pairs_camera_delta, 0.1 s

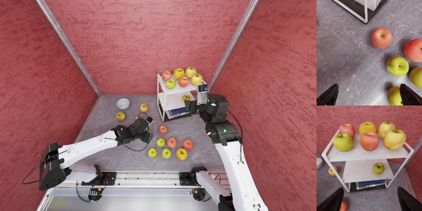R 196 -31 557, -11 -50 86, 99 -13 5, 87. L -74 183 695, 37 15 92, 79 47 -40, 91. Camera 799, 1 -64 -77

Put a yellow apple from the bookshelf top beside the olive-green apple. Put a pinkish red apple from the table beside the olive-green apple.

R: position x=+28 y=-14 z=-6 rotation rx=-4.5 ry=+0.1 rz=-2.4 grip=-1 | L: position x=+26 y=+8 z=-6 rotation rx=-2.6 ry=+0.6 rz=+4.7
